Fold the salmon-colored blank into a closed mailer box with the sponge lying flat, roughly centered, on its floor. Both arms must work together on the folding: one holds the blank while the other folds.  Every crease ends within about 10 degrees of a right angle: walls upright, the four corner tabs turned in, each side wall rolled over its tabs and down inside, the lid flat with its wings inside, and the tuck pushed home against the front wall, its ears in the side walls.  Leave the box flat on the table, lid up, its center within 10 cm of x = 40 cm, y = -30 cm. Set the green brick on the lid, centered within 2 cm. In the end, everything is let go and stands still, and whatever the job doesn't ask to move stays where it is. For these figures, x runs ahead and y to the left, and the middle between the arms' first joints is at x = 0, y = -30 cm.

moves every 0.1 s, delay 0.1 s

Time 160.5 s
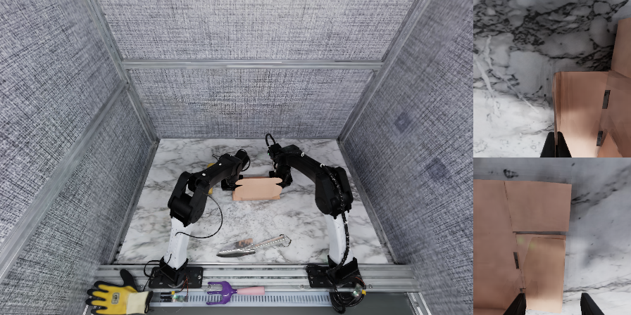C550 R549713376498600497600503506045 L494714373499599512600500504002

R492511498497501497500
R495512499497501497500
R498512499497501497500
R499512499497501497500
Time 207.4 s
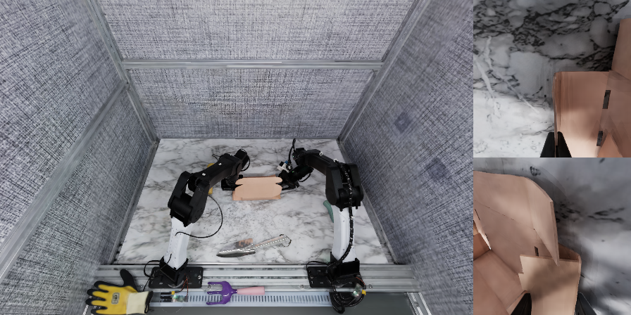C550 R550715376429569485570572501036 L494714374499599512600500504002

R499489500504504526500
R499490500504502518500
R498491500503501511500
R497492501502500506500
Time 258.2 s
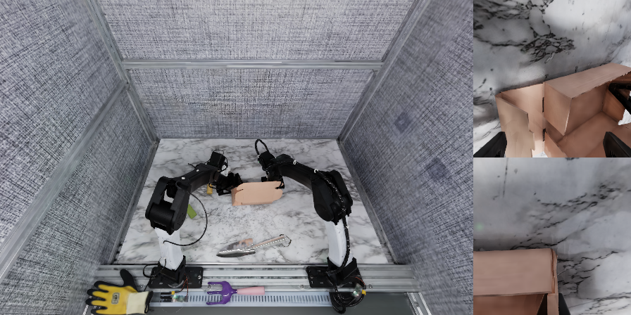C550 R541717373499600508600500507005 L501709372561578513578438509080

L497512499
L497513498
L497513498
L497512498
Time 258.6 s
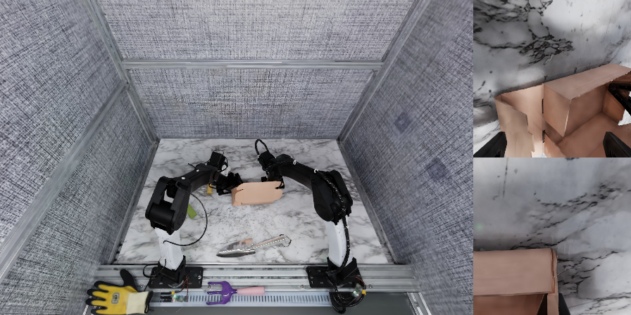C550 R541717373499600508600500507005 L501709372561578513578438508080

L497511499
L497508499
L498504500
hold
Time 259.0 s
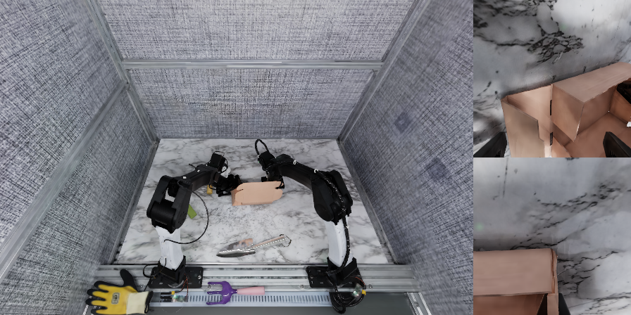C550 R541717373499600508600500507005 L500712371560579512579439508080

hold
hold
hold
R500500500500500503500 L500503501
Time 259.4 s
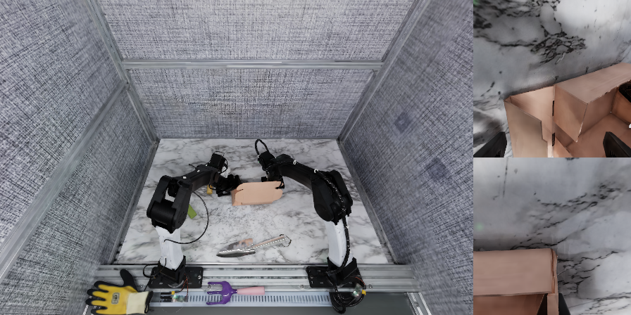C550 R541717373499600508600500507005 L500712372559580512579440508080

R500499500499500505500 L500506500
R500499500500500505500 L501507500
R499500499500500504500 L501507500
R500500498500500503500 L502504500
R500499498 L502503500
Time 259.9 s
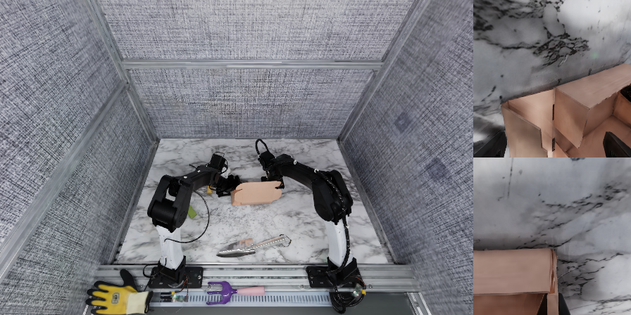C550 R541717373497600508600503507005 L500713372560579513579439507080

R501499498 L504503499
L507503498
L507503498
L508503499
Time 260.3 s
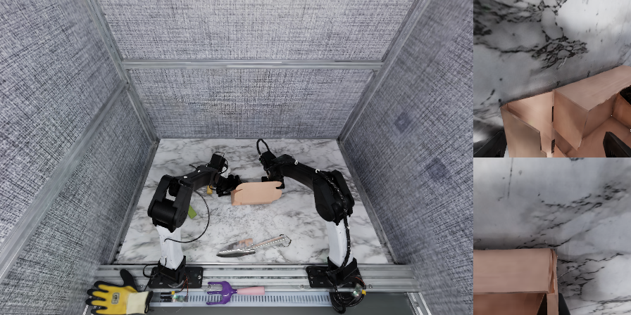C550 R541717373495600508600505507005 L500713372560579513579439507080

L510502499
L509502499
L509502499
L509502498
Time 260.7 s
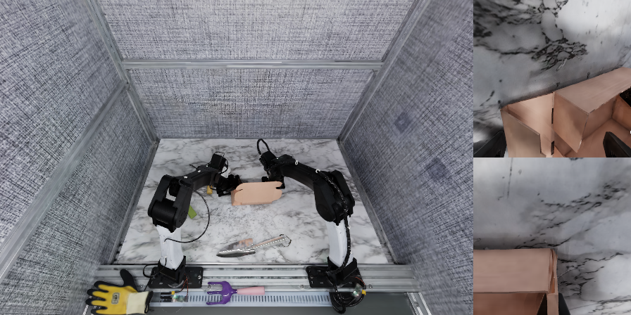C550 R541717373495600508600505507005 L500713373559579514579439508080

L509502498
L509502498
L508502498
L505502498
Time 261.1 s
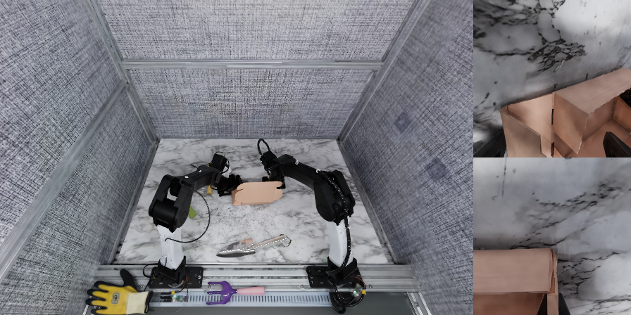C550 R542717373495600508600504506005 L502713373559580514580440507080

R498499501 L503502497
R498499501 L503502497
R498499501 L503502497
R498499501 L503502497
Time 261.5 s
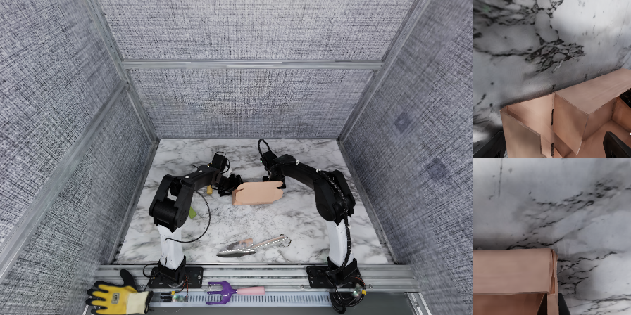C550 R542717373495600507600504506005 L502713373559580514579440508080

R498499501 L503502497
R498499501 L502502497
R497499501 L501502497
R497499501 L501502498
R497499501 L501502498
R497499501 L501502498
R497499501 L501502498
R497499501 L501502498
R497499501 L501502498
R497499501 L501502498
R498499501 L491499497
R498499501 L482496496
R498499501 L483499496
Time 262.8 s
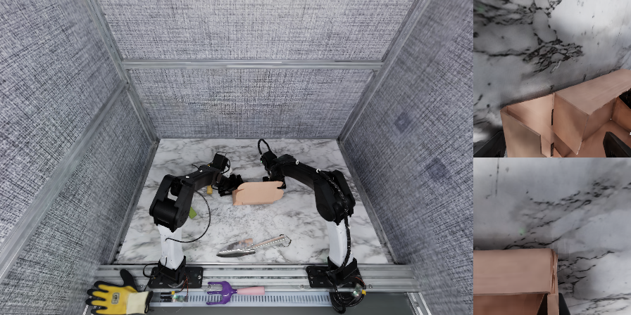C550 R542717373496600507600503506005 L502713373559579514579440507080

R498499501 L486503494
R499499502 L488503495
L489504495
L495504496
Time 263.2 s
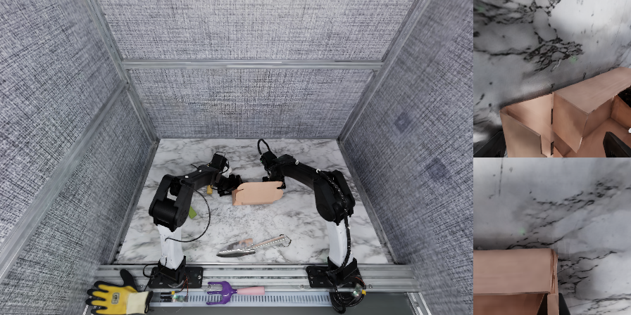C550 R542717373496600508600504506005 L502713373560579513578438507080

L502504497
L505502498
L510501499
L513496499
L514491499
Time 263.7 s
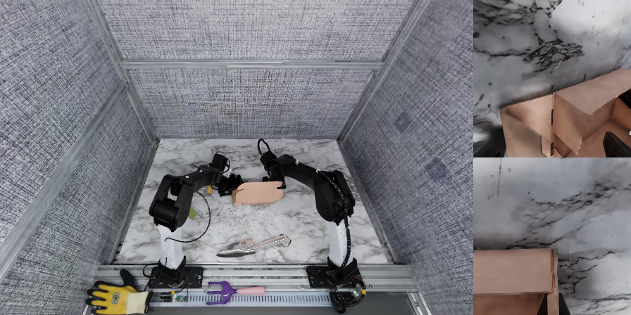C550 R543717373497600508600503506005 L503713373558580514580440508080

R497500501 L517486498499501502492
R495499501 L521480499499502503492
R495499501 L525477499499502504493
R494499502 L528472500501502503500
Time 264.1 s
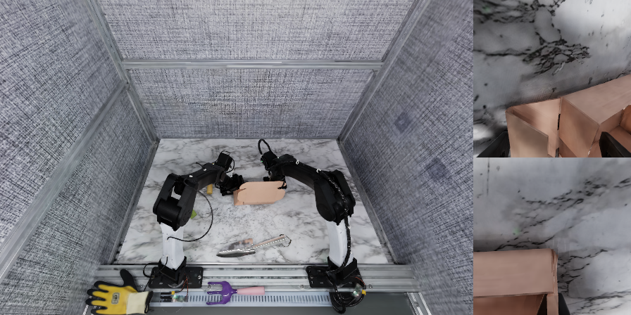C550 R543717373498600507600502506005 L505714373550586511585449510073

R494500502 L522474501501502502500
R493500502501499503500 L521474503502502500500
R493500502 L521474503503502496500
R493500502 L520474503504502493500
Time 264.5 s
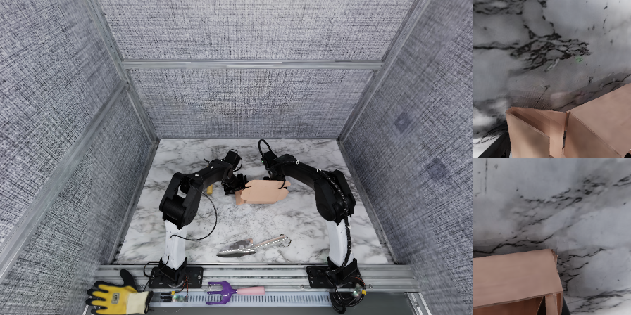C550 R544717372498600507600502506005 L506714372540591509591459512072

R493500502 L513467505502504497492
R494500502 L507461507499505503492
R495500502 L506460507498506506487
R497500499 L507462506499506504490
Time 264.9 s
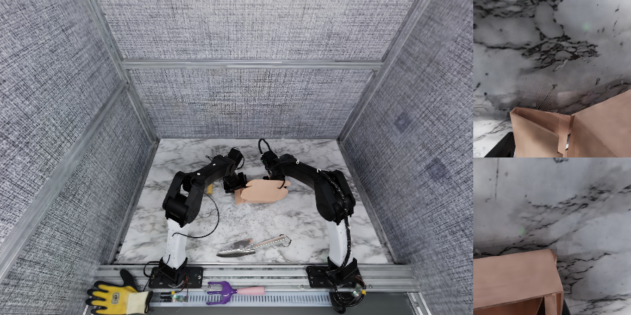C550 R542716374494599510600505506006 L504712374530595504594469514061

R501502494 L506468502499506503494
R504503492497499497500 L508470501500505501500
R506504492497500496500 L508474504499505502490
R507504493498500496500 L507476506498504504491
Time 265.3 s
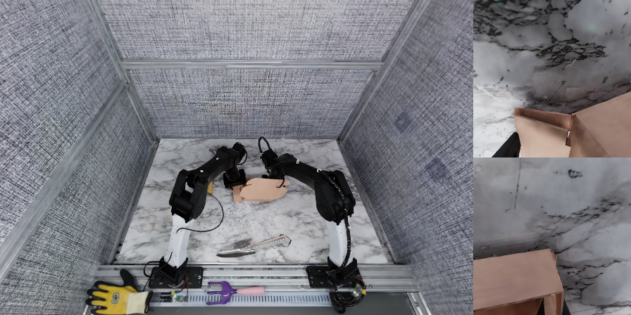C550 R540716375492599510599508507006 L501709373518598497598482511055

R508504493498500496500 L509477508499504502493
R507504494498500496500 L511477508502501497500
R506503493497500497500 L511477505504501494500
R506503494497500497500 L511478506505501492500
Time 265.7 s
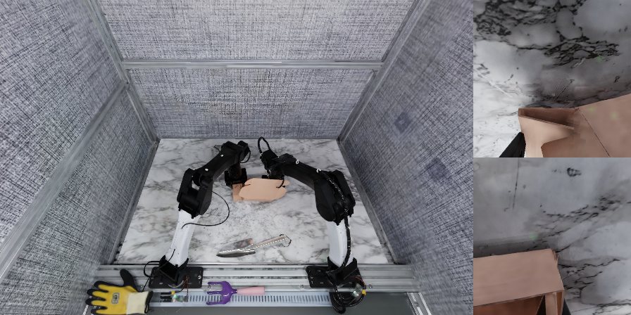C550 R540716374493599510600506506006 L501709374510599492599490509048

R506503495498500497500 L512479507506501492500
R505503497 L512479508506500492500
R504503499 L511479508506500492500
R503502500 L510480508506500493500
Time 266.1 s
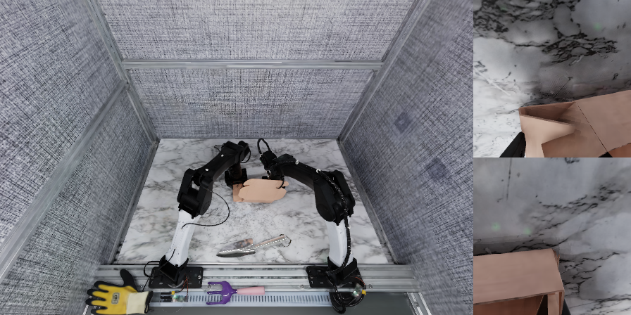C550 R541716373495600508600504506006 L502708374512599492599488509048

L507483507505500495500
R502501501 L501489504504500498500
R508501505 L488498498499499504500
R511501506501502498500 L482506495497498507500
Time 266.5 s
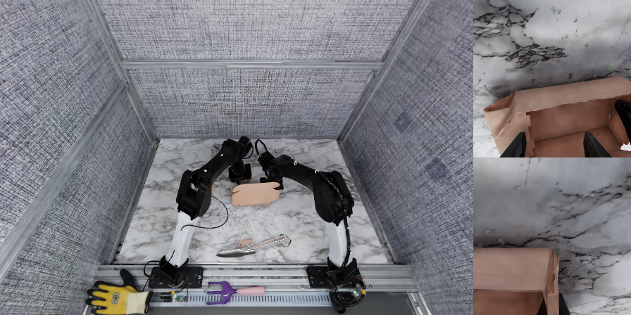C550 R538716371493600507599507509005 L509702377523597500597477506048

R509501505 L483509493496498507500
R509501505 L485509493496499507500
R507501504 L487508495496499505500
R504501502 L491505498498499504500
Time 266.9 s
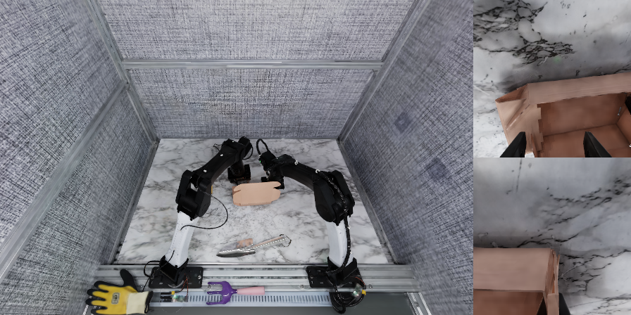C550 R540716372494600507600506507005 L506703375519598497598481507048

L494504500
L497503500
L499503500
L500503500
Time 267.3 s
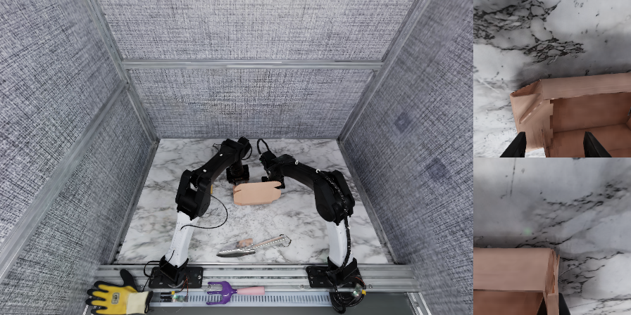C550 R541716373494600508600505507005 L505703375517598497598483507048

L501503500
L501503500
L501502500
L500502500
L500502500
L500502500
L500502500
hold
L500502500
R500501500500500499500 L495506493500500505519
R500501500500500498500 L489509486500500511519
R500502500500501496500 L489514481501500514518
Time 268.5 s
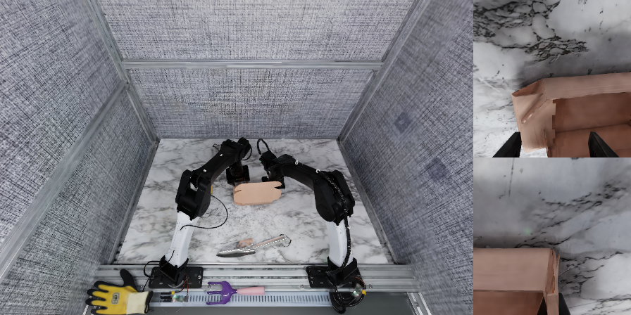C550 R541716373495600508600504507005 L502706373513599494599487508066

R500502500500501496500 L492510483505499514508
R500502500500501496500 L499512490506500510505
R498502500 L503512499508500505500
R497501500 L504508507508499501500
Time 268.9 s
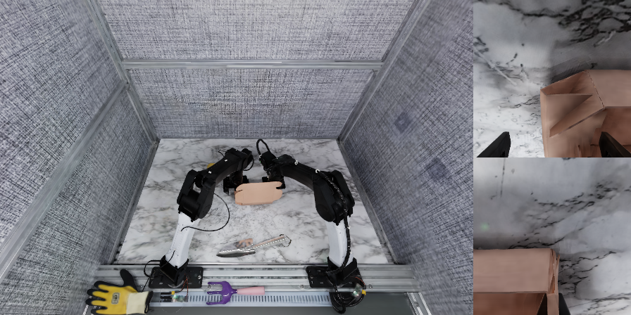C550 R542717373498600509600501507005 L500715367499600492600501507074

R497500500 L504505507507499500500
R497501500 L504498508507500499500
R497500501 L504495506506500499500
R497500501 L500494504504500499488
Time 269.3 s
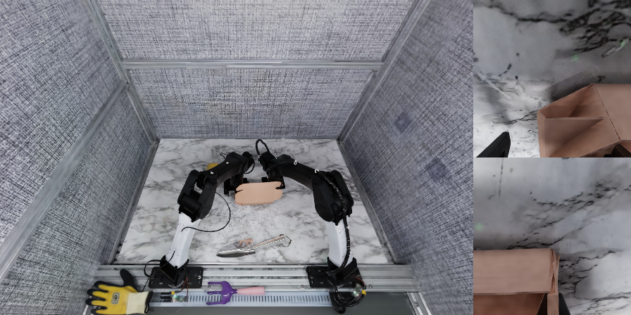C550 R542717373500600508600500507005 L499718368498600495600502508074

R498500500 L497491503504500499488
L494490503504500499481
L491489503504500499488
L490485502504500499485
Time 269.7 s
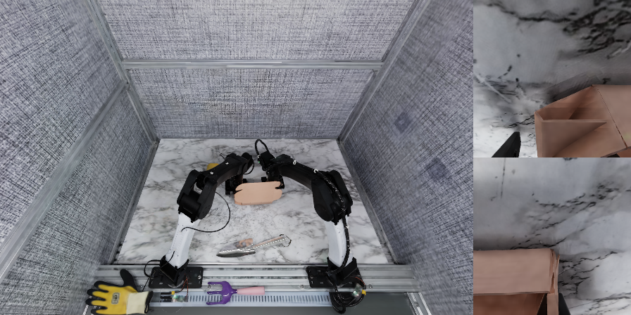C550 R541717373500600508600500506005 L498719368499600495600501508051

L490481502504501499490
L490479501504501500486
L491478501504501500491
L493480500503501500500
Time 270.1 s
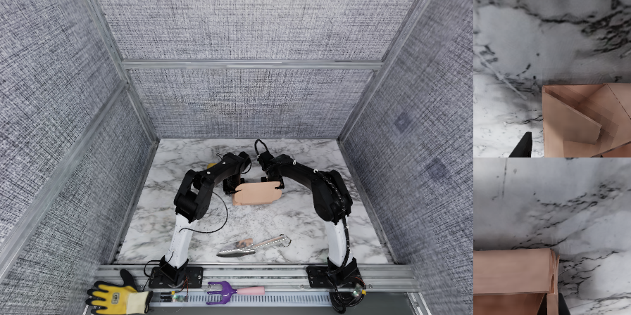C550 R541717373500600508600500506005 L496717368500600497600501509034

L492482499502501500492
L491483499502501500492
L490484499502502500488
L490485498502502500492
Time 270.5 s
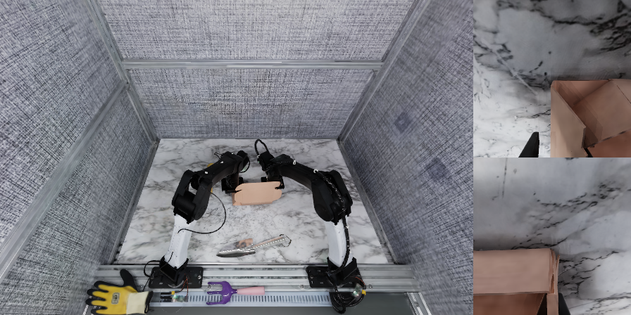C550 R541717373500600508600500506005 L494715368500600496600501509023

L493486499503502500500
L495487499503502500500
L497487500503501500500
L498487501503501500500
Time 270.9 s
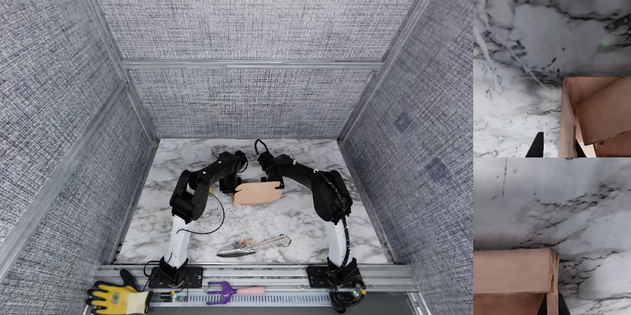C550 R541717373500600508600500506005 L492715367499600496600501509019

L498487501503501499500
L499487501503501499500
L499488501503501500500
L499492501
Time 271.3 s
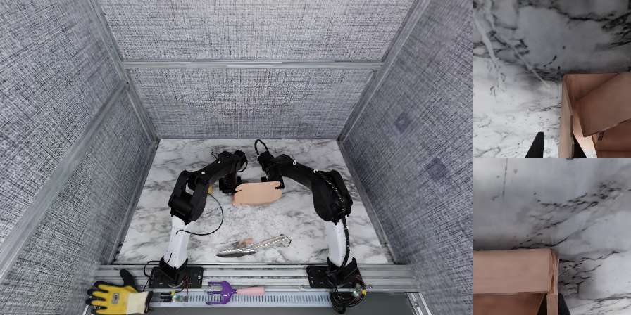C550 R541717373500600508600500506005 L492712367500600498600500508019

L499498500
hold
hold
hold
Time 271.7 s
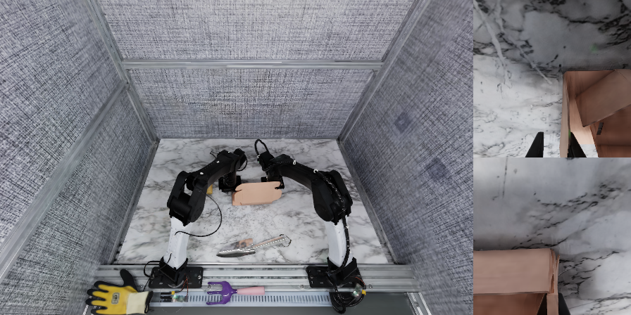C550 R541717373500600508600500506005 L492712367499600499600501508019

L503498501
L504496502
L505487504500501497500
L506479506501501495500
L513479513501501493514
L520481520500500492514
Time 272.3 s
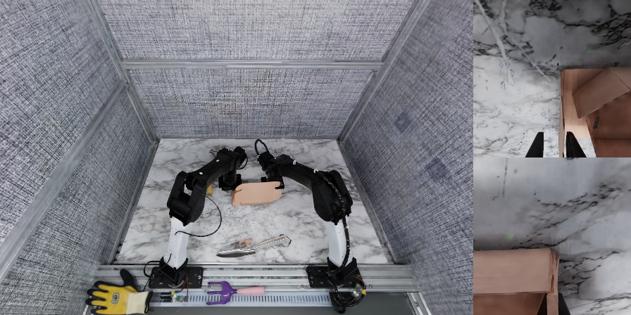C550 R541717373500600509600500507005 L492707369500600500600500507024

L529490527500500492522
L534507528497500494514
L524520515494500498507
L515529503493500499500
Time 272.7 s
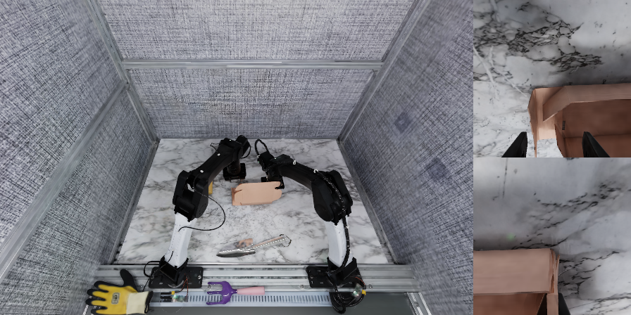C550 R541717373500600509600500507005 L500702380507600505599492507046

L507529496494499499500
L507528496496499499500
L508530498497499498500
L509524501498499498500
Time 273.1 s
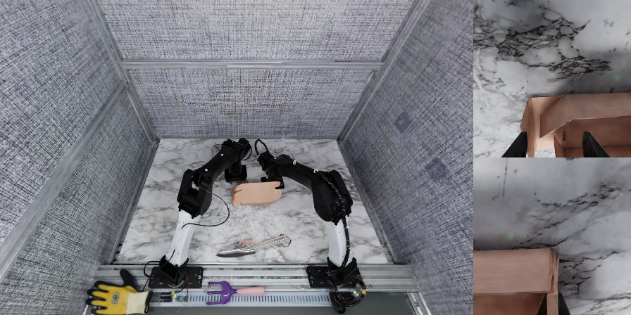C550 R541717373500600509600500507005 L499708378505600500600495507046

L510519502
L511515499499499497489
L511516495498499498489
L512516490498499498479
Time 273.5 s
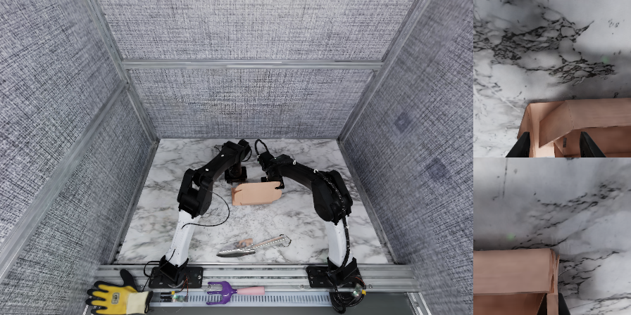C550 R541717373500600509600500507005 L499710378505600500600495507035

L514512489499499497485
L514509488500499497481
L511508488499499498489
L509504493500499498492
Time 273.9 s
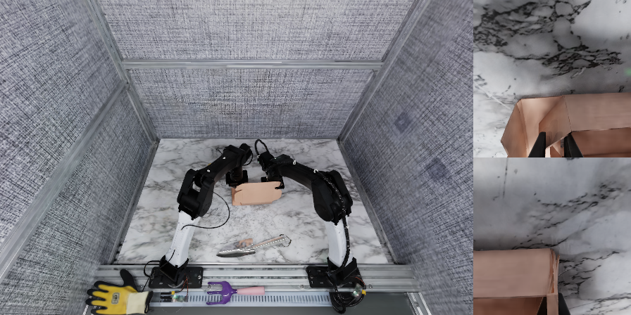C550 R541717373499600509600500507005 L502713374507600498600493505009

L506501497
L506499500501498499500
L504498500501497499500
L503498500501497499500
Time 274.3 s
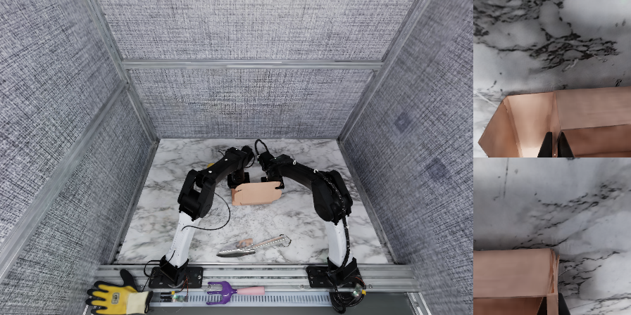C550 R541717373499600509600500507005 L503713373507600498600493505005

L503498501
L503498501501498499517
L502499501501499499517
L502498500501500499510
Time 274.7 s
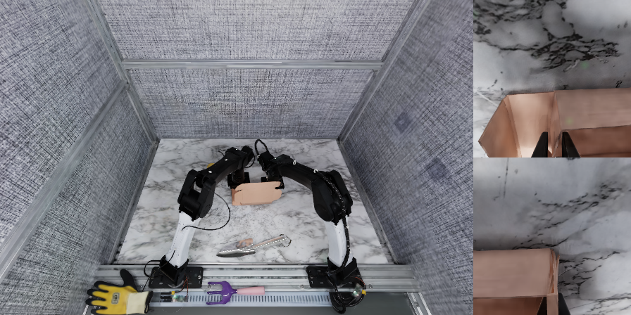C550 R541717373499600509600500507005 L503713373507600498599493508021

hold
L502499501
L501500502
L501500501
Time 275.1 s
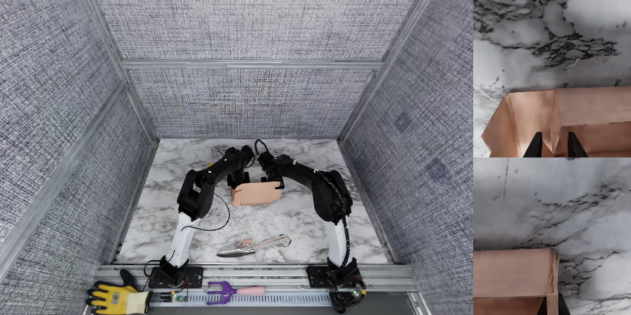C550 R541717373499600509600500507005 L503713373508600499599492508022

L501499500
L500488499498501499507
L498477498496501498507
L498472490495501497512
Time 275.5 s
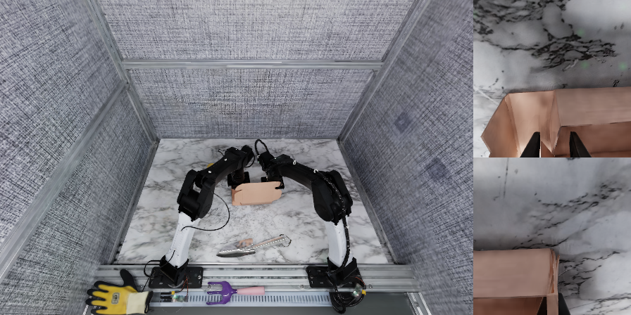C550 R541717373499600509600500507005 L504711373508600499599492508028

L498474481493501498508
L495486476492501499508
L497493479493501500500
L498499481494501500500
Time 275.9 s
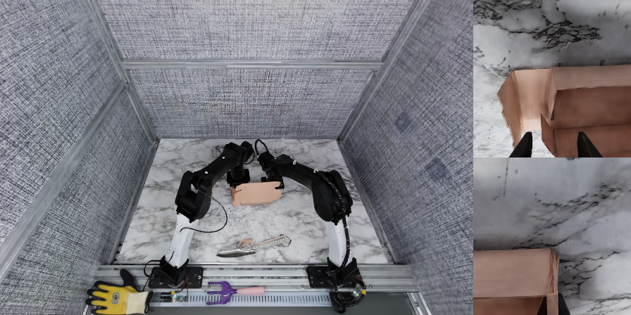C550 R541717373499600509600500507005 L503704370510599496599490508039

L499503483494501500500
L499503483495501499500
L501502485496501499500
L503500489497501499500
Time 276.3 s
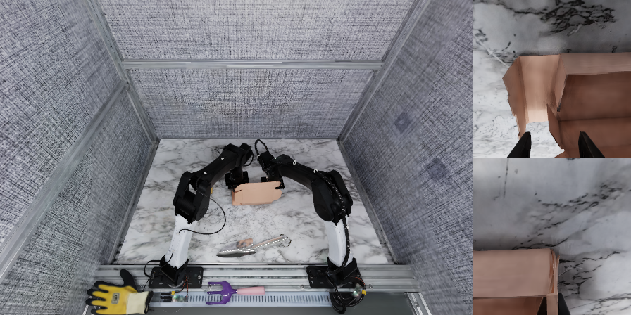C550 R541717373499600509600500507005 L501705366509599492599492508039

L505499494
L505500495
L504500496
L504500496
L503500497
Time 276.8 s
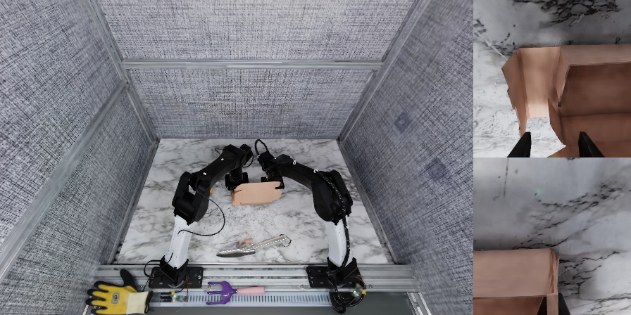C550 R541717373499600509600500507005 L502705365509599492599491508039

L502500497
L501500498
hold
hold
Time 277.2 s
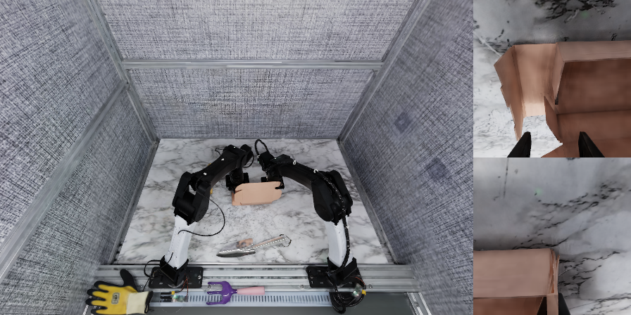C550 R541717373499600509600500507005 L503705365510599491599490508039

hold
hold
hold
hold
hold
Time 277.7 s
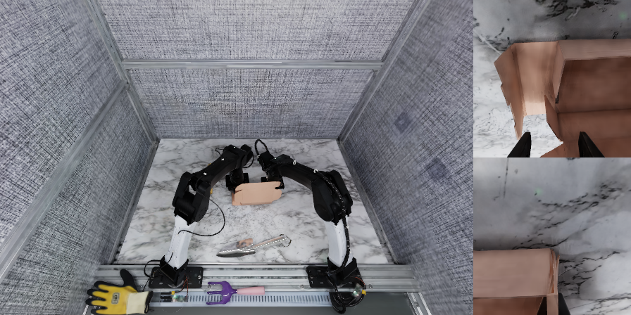C550 R541717373499600509600500507005 L503705364510599491599491508039

L502508497501500499500
L505515494502500499500
L505522493503499499500
L505522497505499499500
L504514504506499498500
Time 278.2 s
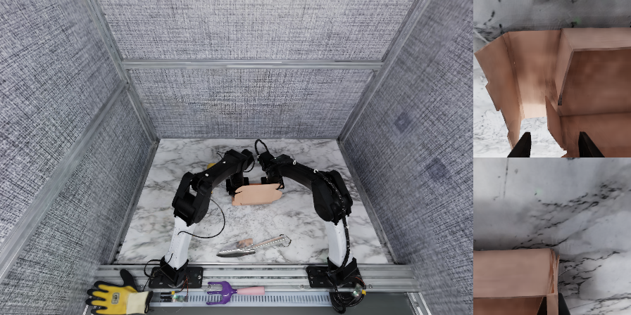C550 R541717373499600509600500507005 L503711360509599489599492508039

L503505508506499498500
L504499509506499498483
L503498507504500499483
L503499505503500499476
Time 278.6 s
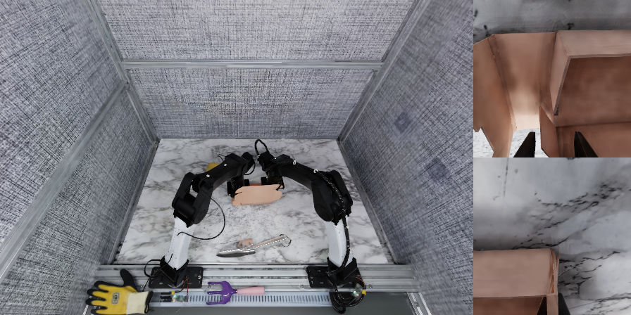C550 R541717373499600509600500507005 L504712361511599492599490508023

L504499504503500500485
L503499504503500500492
L503499505
L502499505
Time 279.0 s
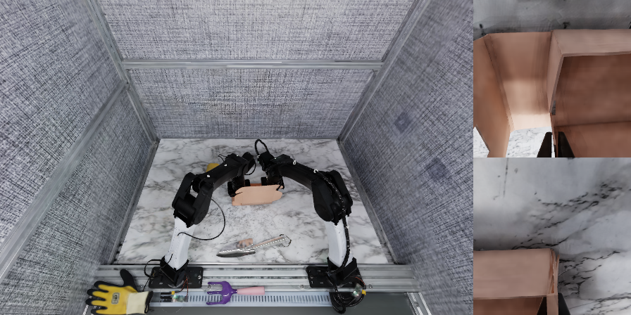C550 R541717373499600508600500507005 L505712361511599492599490508004

L501499506
L501500507499500499500
L501501508495501499500
L500504508491501499500
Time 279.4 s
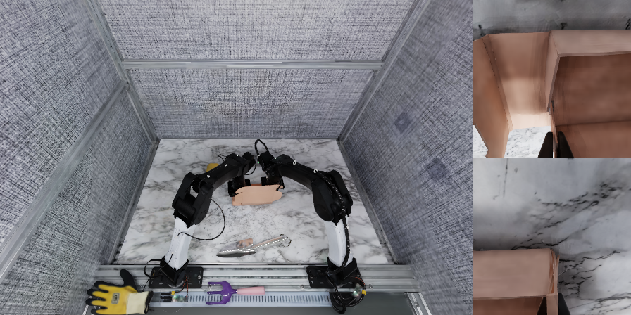C550 R541717373499600508600500506005 L506710362511599493599489508004

L499512503486502500500
L496517503484502500500
R498500501 L495516503484502499500
R498500501 L496513501488502499500
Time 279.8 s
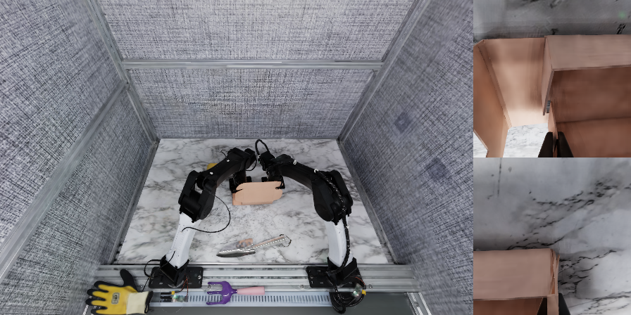C550 R542717373500600508600500506005 L506711363511597480599491508004

R498500501 L496511500492502499500
R498500501 L497509500495501499516
R498500501 L497509500496501499516
R498500501 L496511500496501500509
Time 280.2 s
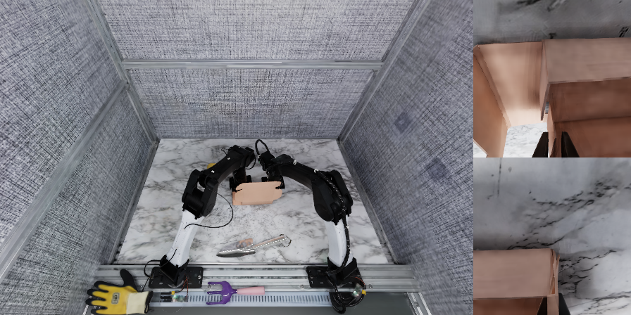C550 R542717373500600508600500506005 L507711364512597478599489508020

R498500501 L495512499496501500500
R498500501 L495510499496500501500
R498500501 L497507499
R498500501 L498503498499500500510
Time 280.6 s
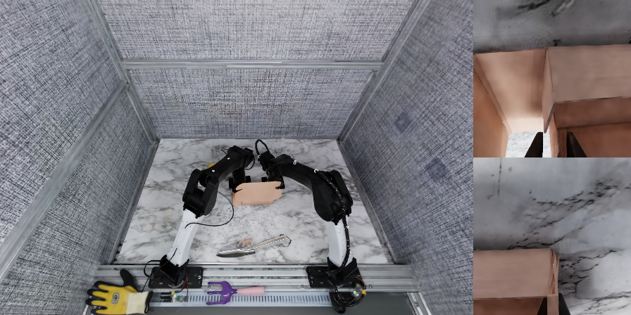C550 R542717373500600508600500506005 L506714364512596474599490508020

R498500501 L500500499500500500510
L500499499500500500506
R499500502
hold
